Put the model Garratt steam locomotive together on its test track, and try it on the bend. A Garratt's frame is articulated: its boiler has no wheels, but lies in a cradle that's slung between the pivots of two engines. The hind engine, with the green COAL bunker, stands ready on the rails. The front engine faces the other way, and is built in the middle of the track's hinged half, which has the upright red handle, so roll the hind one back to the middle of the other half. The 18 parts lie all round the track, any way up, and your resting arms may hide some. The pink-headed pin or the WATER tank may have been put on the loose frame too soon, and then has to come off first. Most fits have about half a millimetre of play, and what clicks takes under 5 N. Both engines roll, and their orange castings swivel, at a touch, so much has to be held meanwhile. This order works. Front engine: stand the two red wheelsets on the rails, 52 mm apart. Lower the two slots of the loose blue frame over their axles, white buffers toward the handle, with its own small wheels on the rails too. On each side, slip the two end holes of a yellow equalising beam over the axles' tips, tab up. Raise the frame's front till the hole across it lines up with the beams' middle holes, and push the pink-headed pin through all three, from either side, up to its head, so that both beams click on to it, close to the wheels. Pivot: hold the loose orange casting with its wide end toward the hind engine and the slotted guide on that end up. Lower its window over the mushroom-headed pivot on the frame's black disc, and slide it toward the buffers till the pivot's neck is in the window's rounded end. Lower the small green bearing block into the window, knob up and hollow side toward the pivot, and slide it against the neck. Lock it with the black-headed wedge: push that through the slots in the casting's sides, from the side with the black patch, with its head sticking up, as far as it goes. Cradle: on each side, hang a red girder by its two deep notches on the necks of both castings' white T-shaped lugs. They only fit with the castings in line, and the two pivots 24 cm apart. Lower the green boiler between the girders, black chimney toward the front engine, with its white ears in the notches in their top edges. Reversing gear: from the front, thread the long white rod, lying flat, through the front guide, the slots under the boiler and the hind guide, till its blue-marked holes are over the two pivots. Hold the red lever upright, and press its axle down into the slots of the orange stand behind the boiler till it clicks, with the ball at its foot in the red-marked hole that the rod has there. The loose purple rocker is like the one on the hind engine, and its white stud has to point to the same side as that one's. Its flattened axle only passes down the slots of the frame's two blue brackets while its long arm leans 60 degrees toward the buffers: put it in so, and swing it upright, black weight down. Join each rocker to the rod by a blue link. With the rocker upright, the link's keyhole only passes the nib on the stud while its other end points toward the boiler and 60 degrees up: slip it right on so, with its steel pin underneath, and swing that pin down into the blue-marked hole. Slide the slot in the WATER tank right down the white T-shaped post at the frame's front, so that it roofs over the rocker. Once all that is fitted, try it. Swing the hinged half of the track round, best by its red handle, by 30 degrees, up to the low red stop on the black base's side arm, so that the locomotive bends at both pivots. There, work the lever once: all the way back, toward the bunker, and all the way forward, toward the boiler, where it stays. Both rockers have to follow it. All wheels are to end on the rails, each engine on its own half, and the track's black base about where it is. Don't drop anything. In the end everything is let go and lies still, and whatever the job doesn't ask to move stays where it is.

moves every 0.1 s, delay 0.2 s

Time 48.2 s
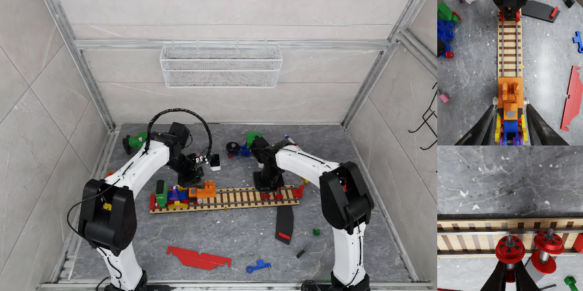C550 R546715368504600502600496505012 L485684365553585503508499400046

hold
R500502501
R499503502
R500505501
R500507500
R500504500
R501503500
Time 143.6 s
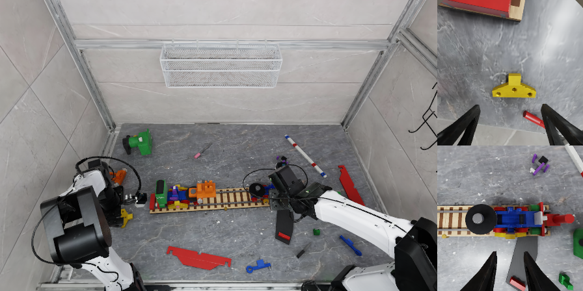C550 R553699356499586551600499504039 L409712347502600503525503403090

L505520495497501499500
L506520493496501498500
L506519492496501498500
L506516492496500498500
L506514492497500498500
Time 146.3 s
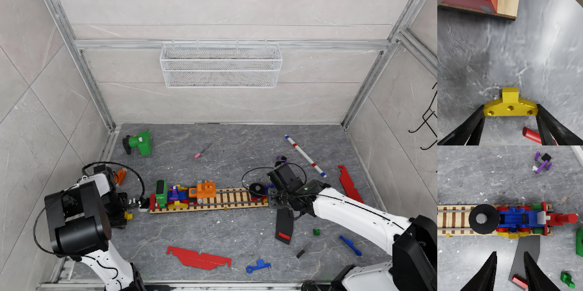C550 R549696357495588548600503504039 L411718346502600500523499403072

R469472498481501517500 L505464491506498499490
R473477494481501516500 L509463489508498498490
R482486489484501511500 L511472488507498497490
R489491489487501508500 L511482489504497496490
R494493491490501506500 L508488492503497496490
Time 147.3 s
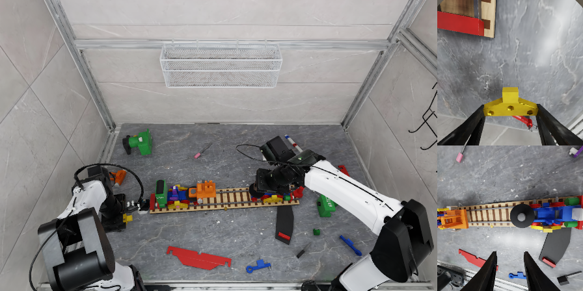C550 R535686358476593527597525498039 L415706339504600507525506403072

R498494499498500503500 L502494502503498498490
R498494500498500502500 L502493503503499498490
R498494500498500502500 L502493503503499498490
R499494500 L501494503503499499490
R500497499 L500495503
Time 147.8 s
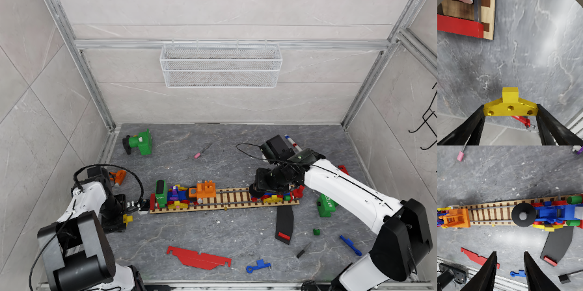C550 R535685358475593526596527498039 L416706338505600507526506404072

L499496503
L499498502
L499498502
L499498502
L499498502
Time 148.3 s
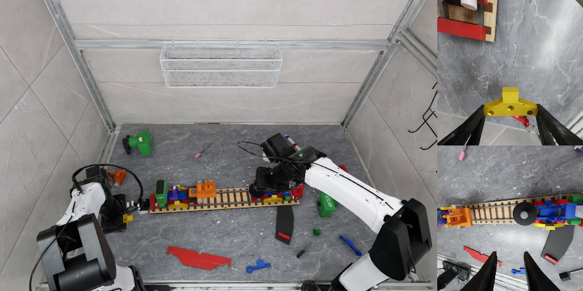C550 R535684357474594524596527497039 L416705338506599508527507404072

L499498502
L499498502
L499498502
L499499502
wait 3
R496496502499501502507 L506495498503500499490
R491492502497501505507 L512489496505499498490
R481484502492501509500 L522482492509498496490
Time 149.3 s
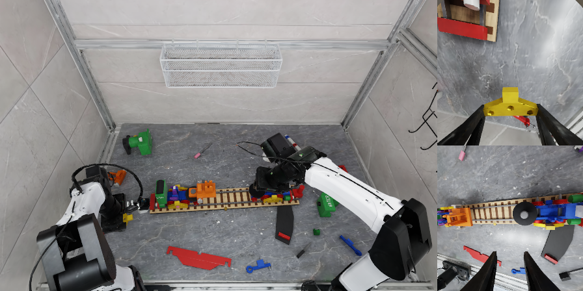C550 R535684357474593524596528497042 L416704338505599509527508404072

R475479500486501513500 L530481485510497494490
R472478498484501514500 L538482482510496491490
R474481494482501514500 L542483482510495490490
R477485490482500513500 L540485485510495490490
R474481490480500515500 L545483487512494489490
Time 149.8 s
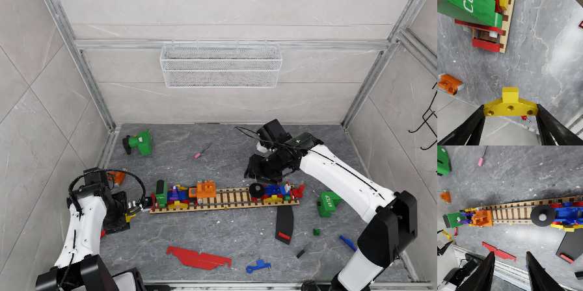C550 R525674361461590516591541492045 L424692336507595530531526409072

R470477491479500516500 L549480490514492488490
R466472492478500518500 L553477494516491486490
R465471491476500519500 L552477498517488486490
R466473488475500519500 L544481504515486488490
R466474487475500518500 L536483511515484489490
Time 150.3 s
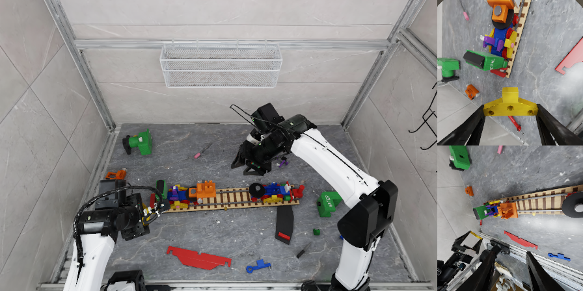C550 R512664362443582500581556482045 L445679331518584552536543417072

R474481486479499514500 L530482520516481490490
R481486487483499511500 L529481525519480491490
R487491487487499507500 L527479527520481491490
R492495489490499505500 L527479530520481491490
R494498492493498503500 L528478533521481490490
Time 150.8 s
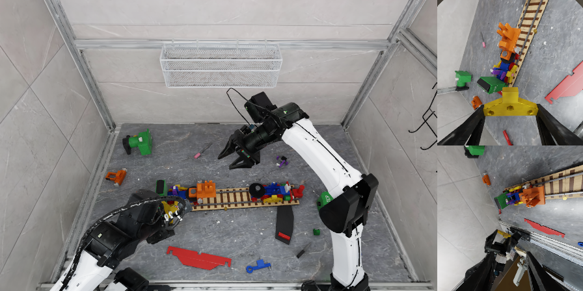C550 R503656361430571487570564469045 L462673330524572565545552427072

R496501493494498502500 L530477533522483490490
R496501493495498502500 L533475534523485489490
R497502493496498501500 L533475536523485489490
R497502493496498501500 L532476535522486489490
R498503495497498501500 L524478528519489490490
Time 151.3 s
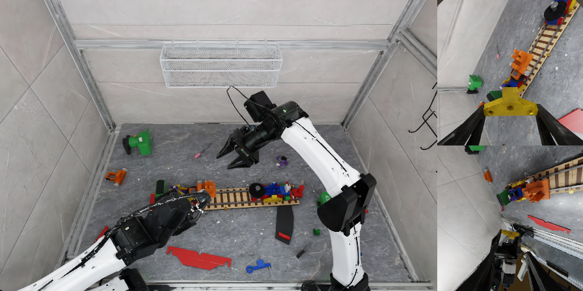C550 R502655361429569485569564466045 L474669338518559579555560442072

R498503496 L519478526517490489490
R498503498 L517480525516491490490
R499503498 L518484523514493492490
R499504499 L516486520513494493490
R500503499 L513486516511495494490
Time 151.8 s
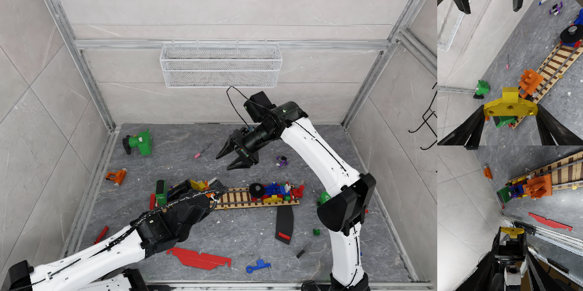C550 R502654359428567483569564465045 L482667345515547587563564455072

R500503499 L510487515510495495490
R500502500 L509489514509496496490
L508489514509496496490
L508488514509496496490
L507489515509496496490
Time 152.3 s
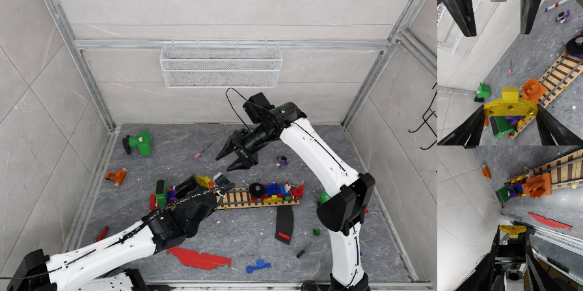C550 R501655359429568482569563465045 L485666349515543589565564459072

L506489513509496496490
L504488511508496496490
L502489509507496497490
L501491507506496498490
L500491507506496498490
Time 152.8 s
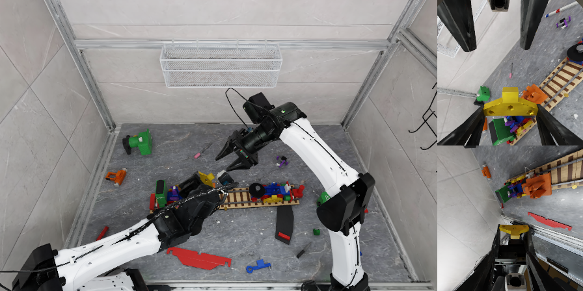C550 R501655359429568482569564465045 L488666351515540590566564461072

L500491507506496498490
L501491506505497497490
L501493504504498498490
L501495502503499498490
L501497501
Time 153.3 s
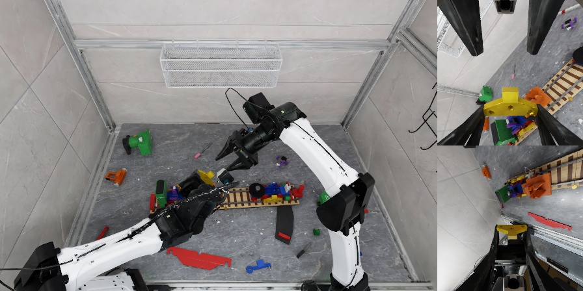C550 R501655359429568482569563465045 L487664352513536592568565465072

hold
L500503500
L500504499
L500504499
L500504499
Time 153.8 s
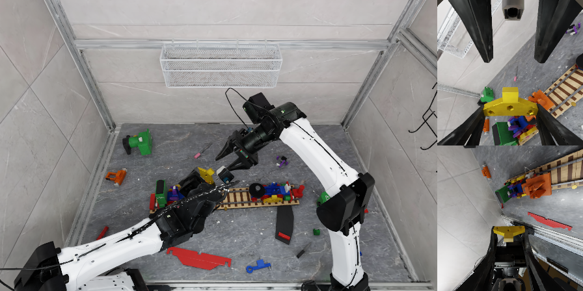C550 R501655359429568482569563465045 L488663353512534593569564468072

L500504499
L500504499
L500504499
L500503499
L501502499
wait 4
R498502502
R496503503501501500500
R490509503
R485512503501500499500
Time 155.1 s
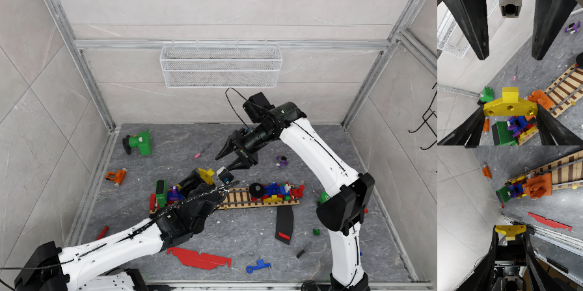C550 R501655359429568482569564466045 L488664353512534593569565467072

R487513503
R488515503
R491513504
R492511504
R493511502
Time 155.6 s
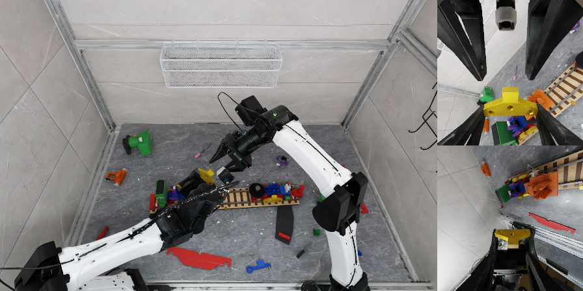C550 R496658358429568481570564468045 L488664353512534593569565467072

R493509502
R493509501
R495507502
R498505501
R499503500500501500500
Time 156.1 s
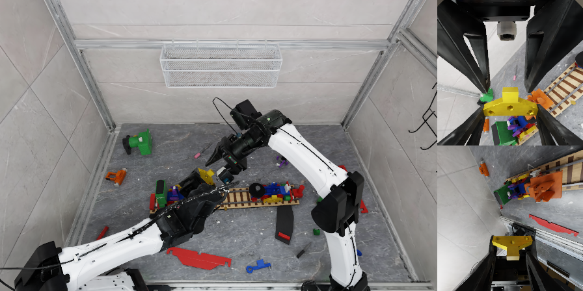C550 R493662358430568480570563467045 L488664353512535593569565467072

hold
hold
hold
hold
R501499501501502500467
R502499501501502500467
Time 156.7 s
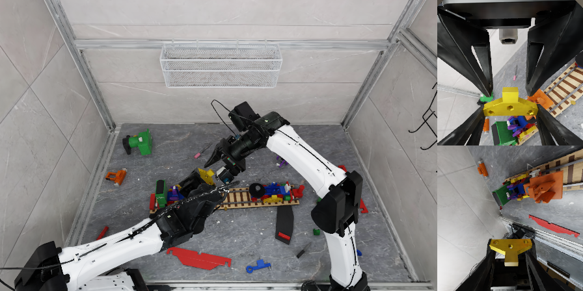C550 R493663358430568480570563467045 L488664353512535593569565467072

R502498501501501500482
R502495500501501500495
R502494500501501500495 L500498501
R503494501502501500495 L500498501
R503494501502501500506 L500498500
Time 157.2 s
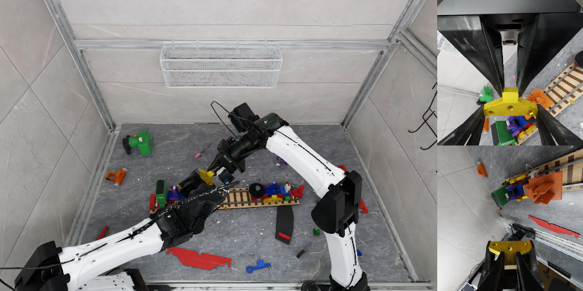C550 R493664358430568480570562466017 L488664352512535593569564467072

R502495500 L500498500
R502495500 L500498500
R502495500
R502496500
R501497500
R500498500
L498501500
L498501499
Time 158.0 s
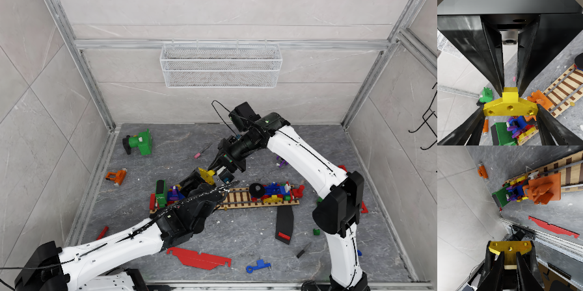C550 R493663358430569482570563466017 L488663353513534593569564467072

hold
hold
L498501500
L498501500
L498501499
L499501499
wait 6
L500501500500500501518
L500501500500500501518
L500501500500500500513
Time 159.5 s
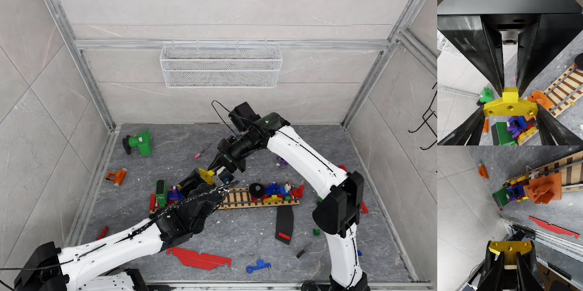C550 R493663358430569482570563466017 L488664352513534593569564467075

L503497501
L504496501501501497500
L504496501501501497500
L503496502501500497500
L503496501501501497500
L503496501501501497500
L503497501
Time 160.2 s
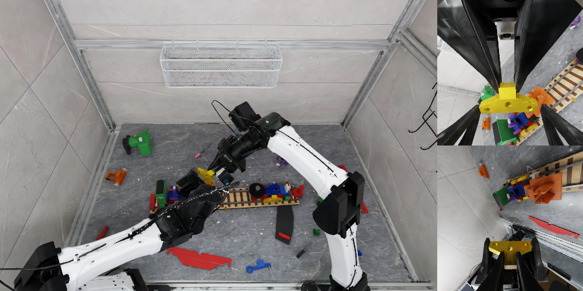C550 R493663358430569482570563467017 L487664352511536593567566466088

L503498500
L502499500
hold
hold
hold
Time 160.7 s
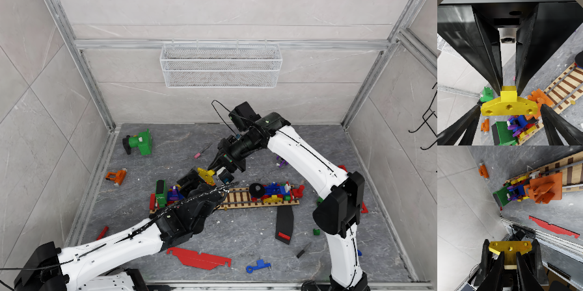C550 R493663358430569482570563467017 L488664352513535593569565466088

hold
hold
R500501500499500500490 L500499497
L500498494
L498495487
L496493481
